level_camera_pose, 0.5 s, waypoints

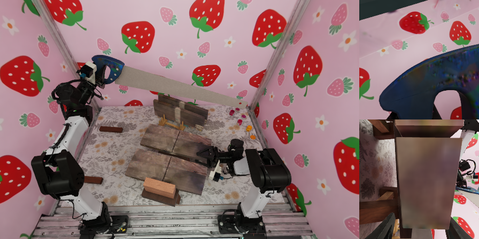R 93 724 383, -100 -1 -1, 1 -100 -1, 68. L -327 353 618, 44 -45 78, 84 52 -18, 27. Camera 871, 0 75 66, 100 0 0
R523681346400499499501400499068 L418588405544455578584552482027

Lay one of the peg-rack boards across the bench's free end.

R531680345402500520500400501052 L418588405544455578584552482000
